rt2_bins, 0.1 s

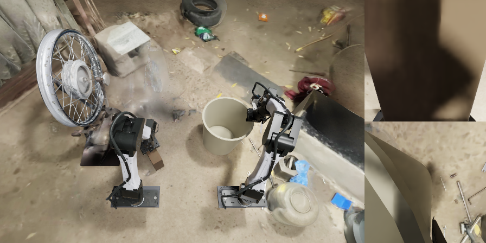R 414 -342 261, 19 19 -96, -2 -98 -20, 13. L 286 229 140, 6 9 -99, 53 -85 -5, 61. Camera -98 26 1213, 47 1 -88, 0 -100 -1

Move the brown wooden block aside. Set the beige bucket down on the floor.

0 134 142 147 135 118 129 255 120 123 132 129 126 109 199
